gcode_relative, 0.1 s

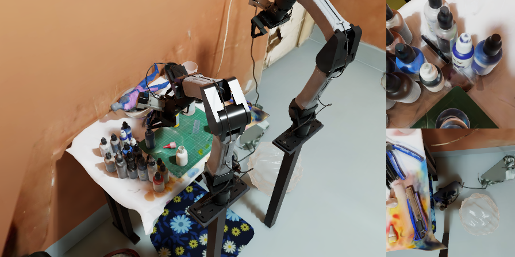R 269 -255 302, 44 0 -90, 0 -100 0, 92. L 319 228 117, 43 57 -70, 79 -61 0, 20. Camera -404 688 1018, 50 -45 -74, -67 -74 0

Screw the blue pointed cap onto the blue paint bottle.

T2 G91 G1 X0.1 Y-0.6 Z0.0 A0.0 B0.0 C0.0 S7.9
